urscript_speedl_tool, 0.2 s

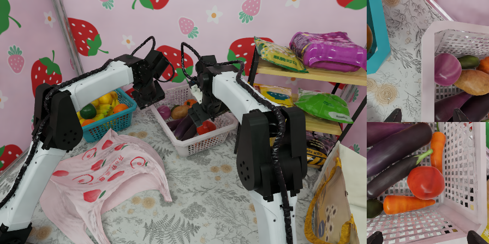R 85 466 599, 3 87 50, 87 -27 41, 84. L -126 475 701, -3 83 56, 86 -26 43, 51. Camera 615, 0 63 78, 100 0 0

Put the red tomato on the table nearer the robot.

speedl(in_tool([0.012, 0.019, 0.028, 0.06, -0.08, -0.06]), a=5) # right
rq_move(21) # right
speedl(in_tool([-0.001, 0.000, -0.001, 0.00, 0.00, 0.00]), a=5) # left
rq_move(116) # left
